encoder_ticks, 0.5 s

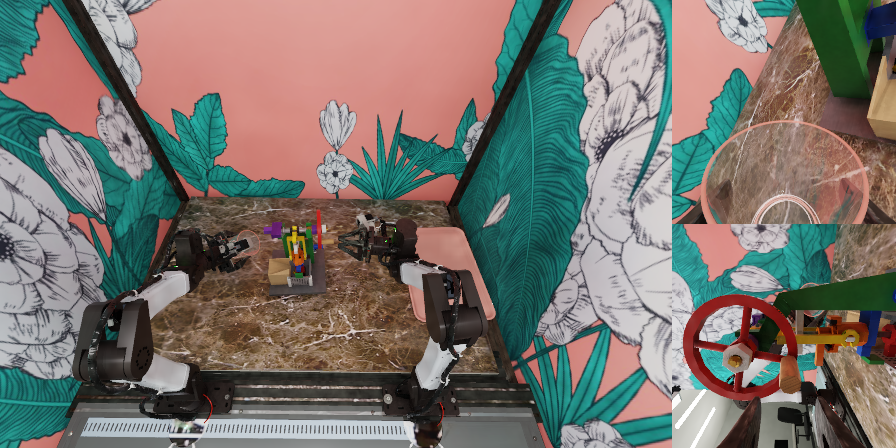R joints 9 103 52 49 -76 88, 368 -86 219, 10 99 0, -1 0 -100, 38. L joints 3 86 44 8 33 64, 406 234 136, 72 -51 -47, -69 -41 -60, 79. Camera -122 -60 910, 63 -1 -78, 1 -100 2
2146,3218,2643,2604,1185,3055,38,2082,3026,2547,2138,2429,2773,79

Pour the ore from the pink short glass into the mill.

2146,3218,2643,2604,1185,3055,38,2151,3243,2647,2382,2604,2573,72
